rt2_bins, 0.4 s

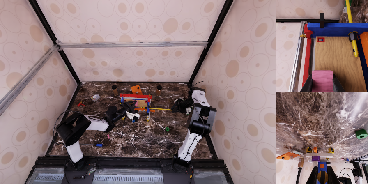R 352 -321 111, 5 58 -81, -100 7 -1, 15. L 359 -32 183, 66 -75 1, 0 -1 -100, 30. Camera -121 -72 885, 64 2 -77, 2 -100 -1

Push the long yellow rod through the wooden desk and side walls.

0 129 137 129 127 129 128 221 128 128 128 128 128 130 255
